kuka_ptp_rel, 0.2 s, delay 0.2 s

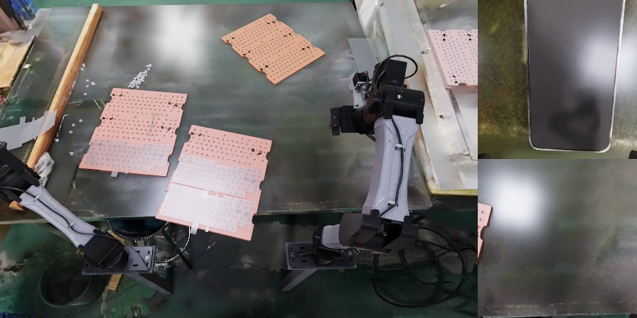R joints -13 76 99 -85 -5 -12, 273 -358 307, 47 -1 -88, -1 -100 0, 92. L joints 54 144 139 -76 -7 -43, 288 746 67, -2 20 -98, 99 12 0, 92. Camera -194 -45 932, 51 -2 -86, -2 -100 1

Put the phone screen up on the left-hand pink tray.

L: PTP_REL {A1 0.01, A2 -0.83, A3 -2.75, A4 2.28, A5 0.01, A6 0.25}
L: GRIP(91.6)
